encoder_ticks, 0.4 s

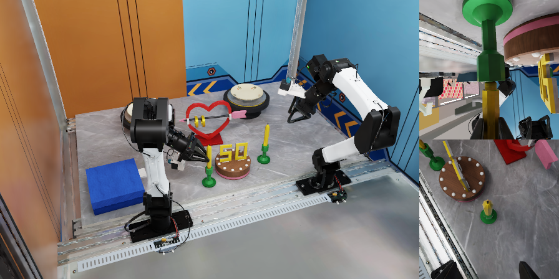R joints 0 49 64 -83 -30 -52, 151 -222 223, 31 49 -81, 84 -54 0, 60. L joints -20 87 51 -67 59 -72, 142 101 121, -40 -76 -51, 87 -49 5, 15. Camera -760 404 920, 75 -26 -60, -33 -94 0
2048,2600,2773,1105,1712,1459,60,1821,3033,2623,1290,2714,1231,15

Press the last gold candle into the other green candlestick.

2048,2600,2773,1105,1712,1459,60,1820,3084,2643,1302,2672,1233,0
